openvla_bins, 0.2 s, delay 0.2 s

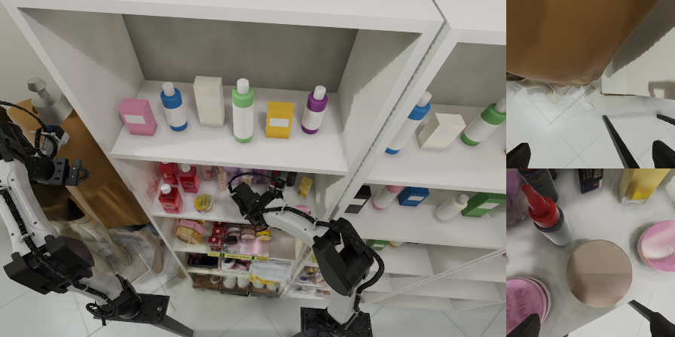R 64 142 961, 28 6 96, 86 42 -27, 84. L -508 13 770, 4 11 99, 100 7 -5, 94. Camera 1315, 2 -57 -82

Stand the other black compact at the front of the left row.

135 124 139 122 124 130 230 128 128 128 128 128 128 255
